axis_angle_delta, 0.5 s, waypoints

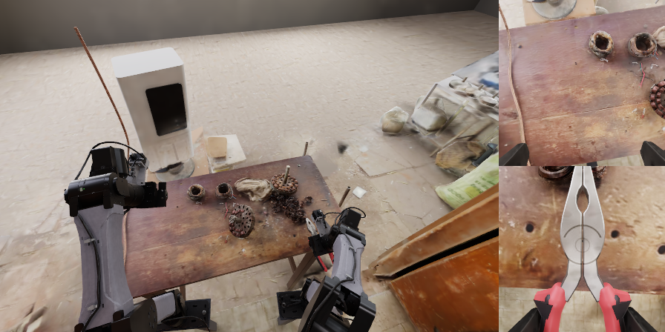R 183 -297 64, 32 7 -95, 19 -98 -1, 65. L 271 261 328, 49 0 -87, 1 -100 0, 92. Camera -84 -15 873, 64 -4 -77, -8 -100 -1

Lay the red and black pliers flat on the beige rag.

right position: 15.8 12.1 3.2; rotation: 0.00 -0.01 1.00 22.5; gripper: 2.4
left position: 0.0 0.0 0.0
